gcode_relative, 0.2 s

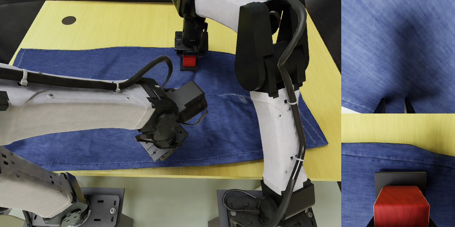R 481 -50 52, 26 -1 -97, 0 -100 1, 43. L 151 16 30, 7 -8 -99, 63 -77 11, 21. Camera -55 3 558, 52 1 -86, 2 -100 0

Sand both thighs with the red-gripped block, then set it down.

T1 G91 G1 X-9.6 Y-1.1 Z3.5 A0.0 B-0.1 C0.1 S0.0
T2 G91 G1 X0.0 Y0.0 Z0.0 A0.0 B0.0 C0.0 S20.0
